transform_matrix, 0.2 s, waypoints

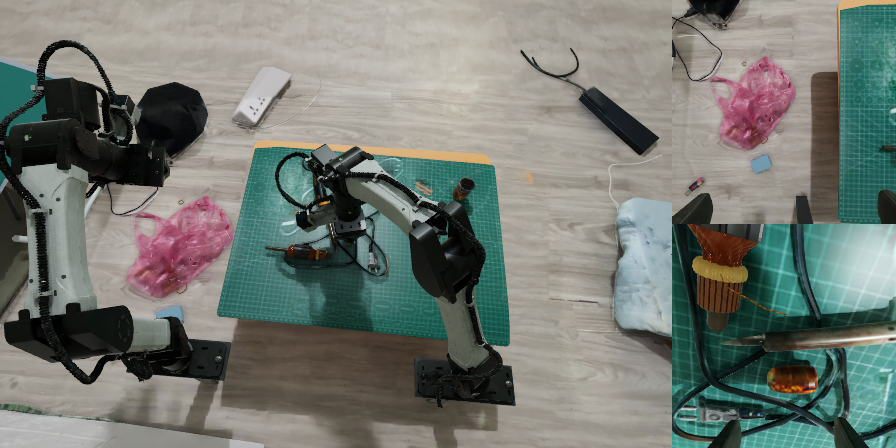R 310 -37 68, 0 -5 -100, 97 23 -2, 54. L 280 358 302, 46 0 -89, 2 -100 1, 94. Camera -133 -30 942, 46 2 -89, 8 -100 2
right matrix: -0.228 0.974 -0.004 0.310 0.972 0.227 -0.052 -0.037 -0.049 -0.015 -0.999 0.068; gripper: 0.054
left matrix: 0.886 0.020 0.463 0.280 0.021 -1.000 0.004 0.358 0.463 0.006 -0.886 0.302; gripper: 0.094

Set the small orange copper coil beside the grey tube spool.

right matrix: -0.242 0.970 0.006 0.313 0.967 0.242 -0.082 -0.045 -0.081 -0.014 -0.997 0.058; gripper: 0.053
left matrix: 0.886 0.020 0.463 0.280 0.021 -1.000 0.004 0.358 0.463 0.007 -0.886 0.302
